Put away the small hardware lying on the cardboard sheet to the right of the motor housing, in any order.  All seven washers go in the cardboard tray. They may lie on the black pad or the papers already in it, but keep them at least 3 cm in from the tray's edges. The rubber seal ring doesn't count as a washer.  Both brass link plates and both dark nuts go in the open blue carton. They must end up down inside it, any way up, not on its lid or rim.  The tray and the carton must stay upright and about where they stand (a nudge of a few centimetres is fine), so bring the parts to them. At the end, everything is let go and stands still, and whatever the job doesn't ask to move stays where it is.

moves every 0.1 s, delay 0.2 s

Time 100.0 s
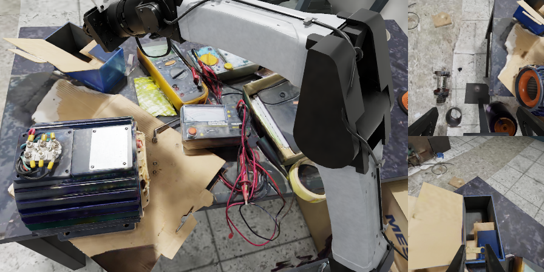C558 R453599371432558544553498585024 L403565287489589545597500524095

R479556517496497497500
R487559509495497495500
R495547503494498495500
R496531502496498497500
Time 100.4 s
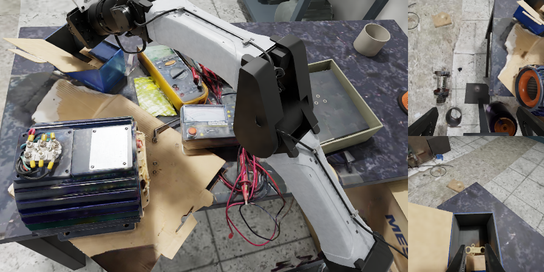C558 R445614378432560542552498586024 L403565287489589545597500524095

R498516502
R499508501
R499507501
R499507501
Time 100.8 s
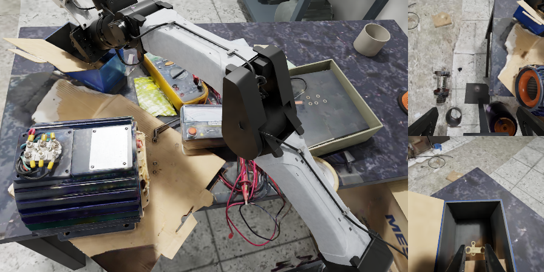C558 R445620379434563541552499586024 L403565287489589545597500524095

R499506501499498501514
R499506502499498501514
R499507501499499500509
R499506501
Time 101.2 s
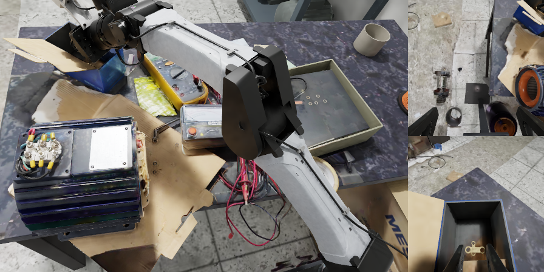C558 R445620379434563540551499586037 L403565287489589545597500524095

R499506501
R500506502
R500507503
R500506502
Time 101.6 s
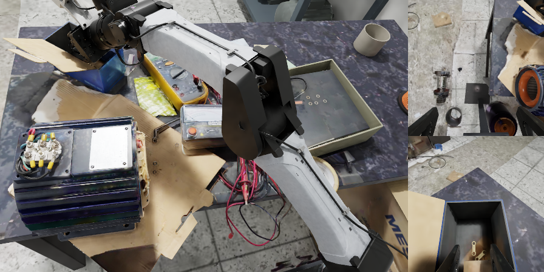C558 R445620379434563540551499586037 L403565287489589545597500524095

R500507502
R500507502
R500506502
R500506502
R500506502
R500507502
R500507502
R500506502
R500506502
R500506502
R500506502
R500506502
R500507502
R499506502
R499506501
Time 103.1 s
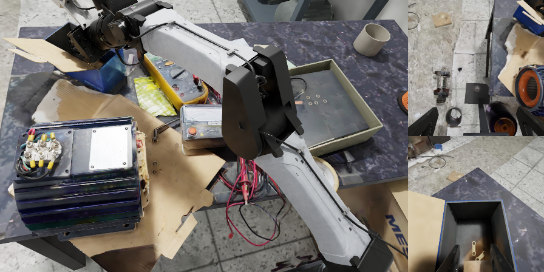C558 R445620379434563540551499586037 L403565287489589545597500524095

R499506500
R500506499
R500507499
R500506500
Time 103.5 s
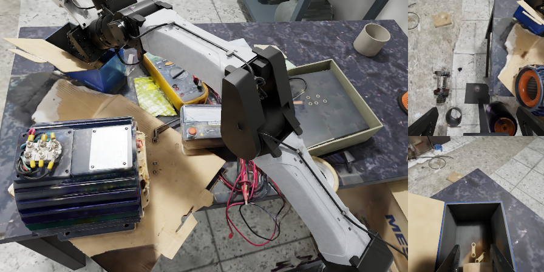C558 R444620379433563541551499586037 L403565287489589545597500524095

R501497499500499501479
R502488498501499501479
R504464495504497505488
R506436492507496508500
R518421483509494511500
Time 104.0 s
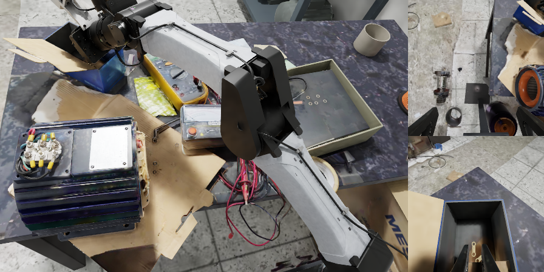C558 R445621378434564540551499586017 L403565287489589545597500524095

R527409476511493513500
R539425469511492513500
R543443469511491514500
R547467465511491513500
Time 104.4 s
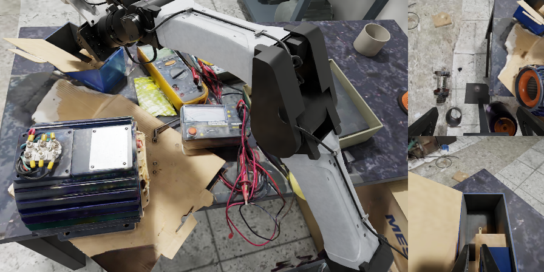C558 R454606369429560537546499589017 L403565287489589545597500524095

R548482463511490512500
R547484461513490513500
R545477462516490515500
R545472462519490517500
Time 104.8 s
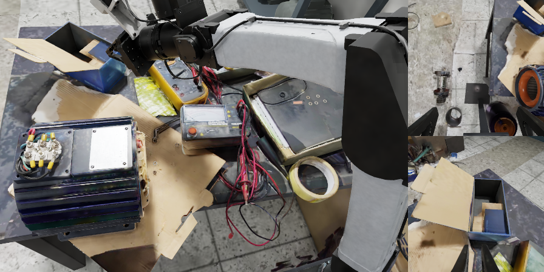C558 R470605357424555535541499591017 L403565287489589545597500524095

R544472461520490517500
R542478455520490516500
R540485449520489515500
R530502438515486512500
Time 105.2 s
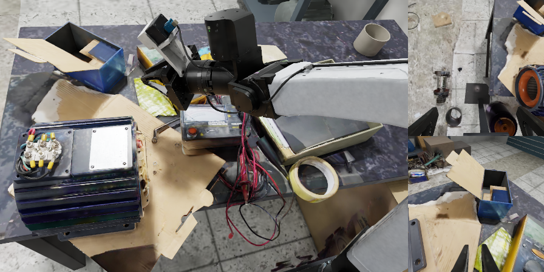C558 R489606341416542534535493594017 L403565287489589545597500524095

R520515431511483508500
R507529433503483503500
R499538438496484498500
R492535452494486496500
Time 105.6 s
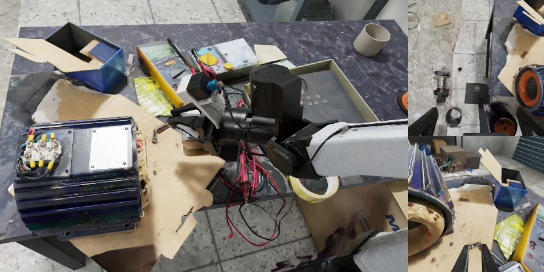C558 R499615321411537526524489597017 L403565287489589545597500524095

R492537464492489494500
R496532477493493494500
R498525483494495495500
R500513489497496498500
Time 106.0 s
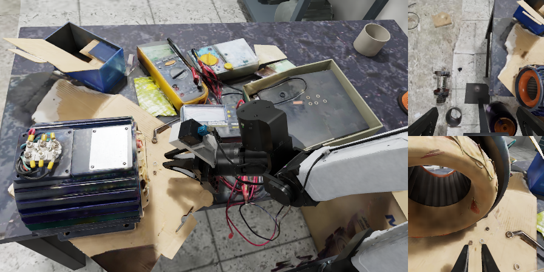C558 R496627309411544512512497599017 L403565287489589545597500524095

R500506492499497500500
R500502494
R500501494
R500501494
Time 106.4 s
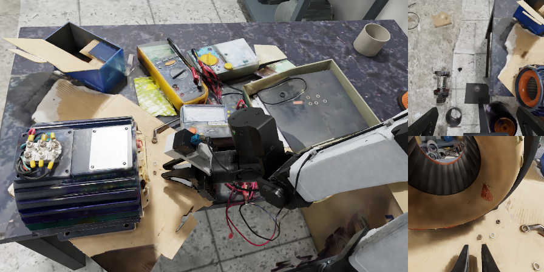C558 R496630307412546510510499599017 L403565287489589545597500524095

R500501494
R500501493
R501501493
R501502493
R501502493
R500501493
R501502493
R501502493
R501502493
R501502493
R501502493
R501502494
R501502495
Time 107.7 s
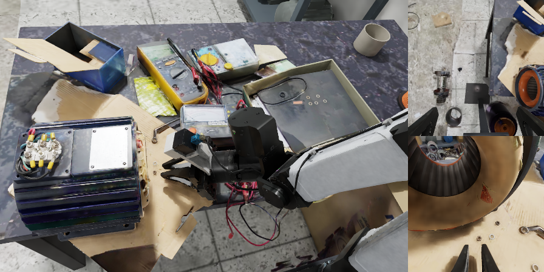C558 R496630307411546509510498600017 L403565287489589545597500524095

R500501497
R500501498
R500501498
hold
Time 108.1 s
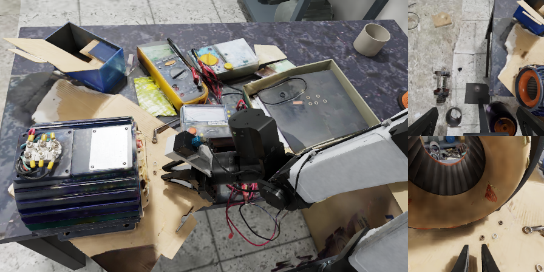C558 R496630306411546508508499600017 L403565287489589545597500524095

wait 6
R494500503
R488500507500499500500
R485501510
R483499513500499501500
R486500512
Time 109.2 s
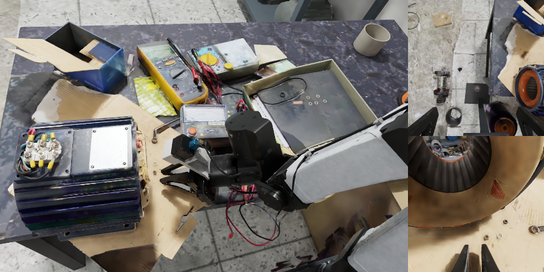C558 R495632306412547506507500600017 L403565287489589545597500524095

R487502510500500500500
R490505508499500499500
R492507507498500499500
R497509506498501497500
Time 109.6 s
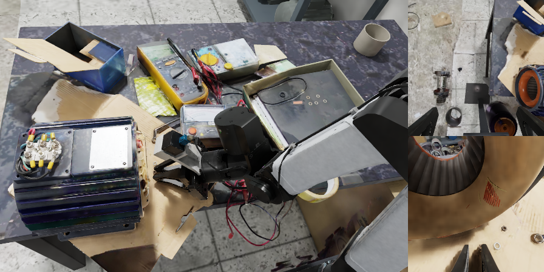C558 R492634308412548504506501600017 L403565287489589545597500524095

R501512504497502496500
R503512503497503495490
R504512503497503495490
R504512503497503495500
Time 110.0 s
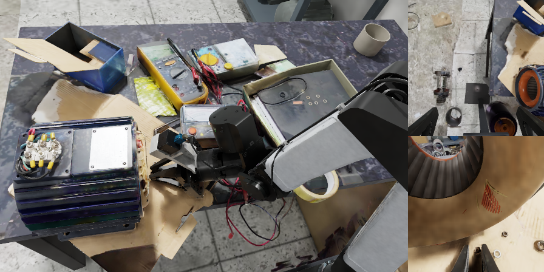C558 R490635308412547503504502600011 L403565287489589545597500524095

R505512504497503495500
R505512504497504494500
R505512504497504494500
R503504505499503496500
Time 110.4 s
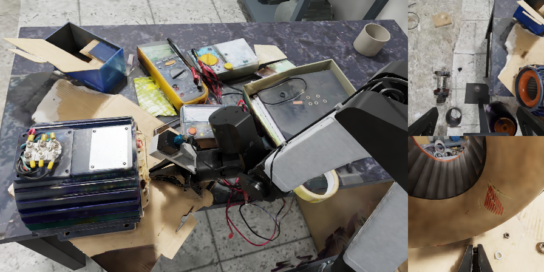C558 R490635308411546502504502600007 L403565287489589545597500524095

R500496506501503499500
R507492502501503499500
R514487498502504500500
R519485495502504500500
R519484495503505501500
R513489500502504500500
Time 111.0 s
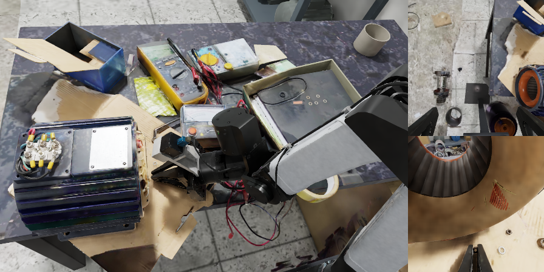C558 R492633306411546503504502600007 L403565287489589545597500524095

R508494504501504500500
R504497508501504499500
R503498508501504499500
R503498507501504499500
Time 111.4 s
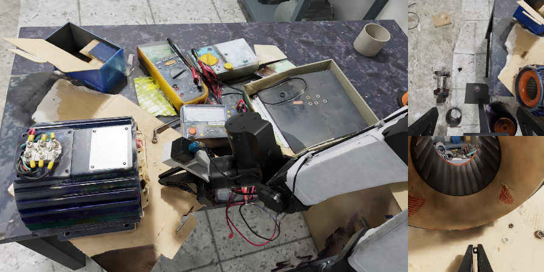C558 R495630303411545504504500600007 L403565287489589545597500524095

R503498507501504499500
R503498507501503499500
R503498507501503499500
R503497507501503500500
R503497507501503500500
R503497507501503499500
R503497507501503499500
R503497506501503500500
R503497507501503500500
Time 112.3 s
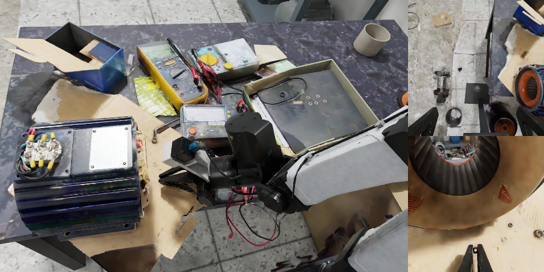C558 R495631303411545504505500600007 L403565287489589545597500524095

R502497507501503500500
R502496507501503500500
R502496507501503500500
R502496507501503500500
R502496507501503500500
R502496507501503500500
R502496507501503500500
R501497505
R501499503
